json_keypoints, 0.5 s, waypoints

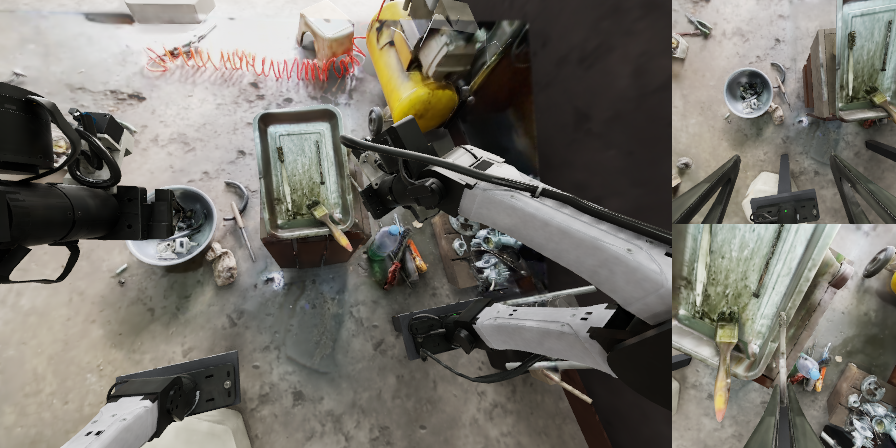R 313 -142 108, 35 15 -92, 42 -91 1, 6. L 288 247 229, 40 -7 -91, -18 -98 0, 91. Camera 98 27 598, 32 -16 -94, -19 -98 10
{"right": {"points": [270.0, -160.2, 219.1, 307.0, -130.1, 108.3, 318.1, -153.8, 108.6]}, "left": {"points": [239.6, 255.8, 338.6, 278.0, 192.5, 229.0, 297.6, 302.1, 229.2]}}

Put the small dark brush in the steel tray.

{"right": {"points": [335.2, -26.9, 214.0, 404.1, -18.0, 115.6, 404.0, -38.0, 115.8]}, "left": {"points": [239.5, 255.7, 338.6, 278.1, 192.4, 229.1, 297.7, 302.0, 229.2]}}
